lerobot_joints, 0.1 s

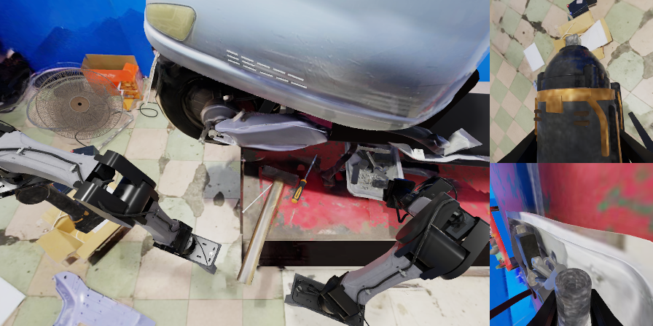R joints -28 113 58 5 -26 61, 439 -372 28, 71 13 -69, -68 -11 -72, 32. L joints 93 92 96 -65 -1 40, -26 617 253, -6 47 -88, 79 -52 -33, 65. Camera -83 -2 812, 48 17 -86, 34 -94 0
{"right_j1.pos": -27.9, "right_j2.pos": 113.3, "right_j3.pos": 58.2, "right_j4.pos": 4.6, "right_j5.pos": -26.3, "right_j6.pos": 61.3, "right_grip.pos": 34, "left_j1.pos": 92.8, "left_j2.pos": 92.2, "left_j3.pos": 96.2, "left_j4.pos": -65.0, "left_j5.pos": -1.0, "left_j6.pos": 40.3, "left_grip.pos": 71}

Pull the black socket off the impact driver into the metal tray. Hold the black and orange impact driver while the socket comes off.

{"right_j1.pos": -27.9, "right_j2.pos": 113.3, "right_j3.pos": 58.2, "right_j4.pos": 4.6, "right_j5.pos": -26.3, "right_j6.pos": 61.3, "right_grip.pos": 0, "left_j1.pos": 92.8, "left_j2.pos": 92.0, "left_j3.pos": 96.2, "left_j4.pos": -59.4, "left_j5.pos": 1.3, "left_j6.pos": 40.1, "left_grip.pos": 26}
